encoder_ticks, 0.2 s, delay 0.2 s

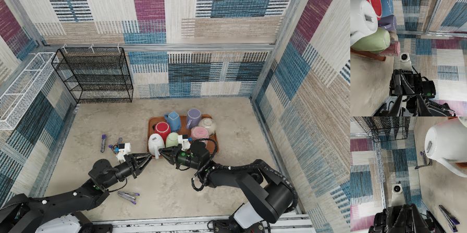R joints 36 86 28 49 -28 89, 277 -2 165, 42 89 -15, -14 -10 -99, 7. L joints -37 69 14 53 22 -90, 240 47 191, 52 -85 -4, 4 -2 100, 22. Camera -123 -58 883, 64 -1 -77, -3 -100 -2
2463,3029,2363,2603,1733,3064,7,1630,2833,2208,2650,2298,1020,22

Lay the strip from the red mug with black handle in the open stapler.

2472,3011,2364,2681,1740,3062,4,1631,2828,2221,2657,2293,1019,21
